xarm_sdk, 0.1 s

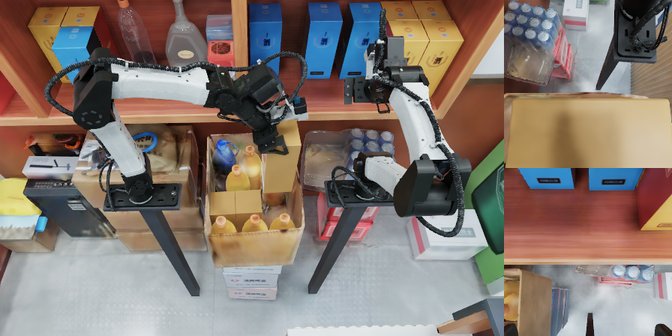R 217 -309 168, 63 0 -78, 0 -100 0, 93. L 78 -77 150, 3 -60 -80, -100 -6 1, 79. Camera -482 6 868, 55 0 -84, -2 -100 -1
right.set_servo_cartesian([216.8, -309.3, 168.2, 179.9, -38.9, 0.0])
right.set_gripper_position(843)
left.set_servo_cartesian([78.5, -76.5, 150.0, 179.1, -36.8, -85.9])
left.set_gripper_position(716)

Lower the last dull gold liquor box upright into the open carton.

right.set_servo_cartesian([213.0, -308.3, 168.2, 180.0, -38.6, 0.4])
right.set_gripper_position(850)
left.set_servo_cartesian([78.6, -99.9, 177.5, 180.7, -45.0, -88.8])
left.set_gripper_position(335)
